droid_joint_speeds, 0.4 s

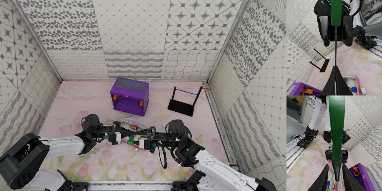R joints 41 52 27 16 -43 -42, 157 -25 264, 11 99 -11, 82 -3 57, 33. L joints -36 85 28 52 56 42, 202 -8 211, -4 -100 -3, -80 5 -60, 2. Camera -117 -56 884, 63 -1 -78, -1 -100 1

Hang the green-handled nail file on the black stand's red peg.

[-0.02, 0.04, 0.00, 0.01, -0.05, 0.00, 0.64, 0.00, 0.00, 0.00, 0.00, 0.00, 0.00, 1.00]
